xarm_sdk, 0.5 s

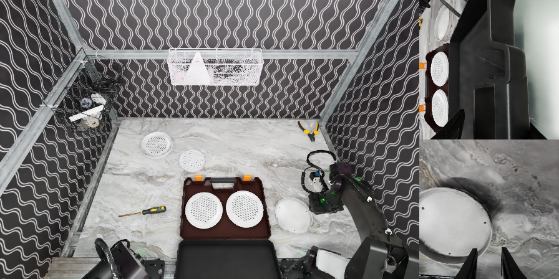R 199 -354 81, 15 2 -99, 9 -100 -1, 30. L -118 -18 101, 53 -47 -71, -80 1 -60, 61. Camera -123 48 879, 64 0 -77, 0 -100 0
right.set_servo_cartesian([199.4, -353.7, 80.5, -179.6, -8.9, 5.0])
right.set_gripper_position(269)
left.set_servo_cartesian([-118.2, -17.9, 101.2, -139.6, -21.5, -108.4])
left.set_gripper_position(542)

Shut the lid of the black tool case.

right.set_servo_cartesian([199.3, -353.6, 80.5, -179.6, -8.9, 5.0])
right.set_gripper_position(265)
left.set_servo_cartesian([-63.1, -18.3, 195.8, -150.7, -25.5, -104.7])
left.set_gripper_position(448)
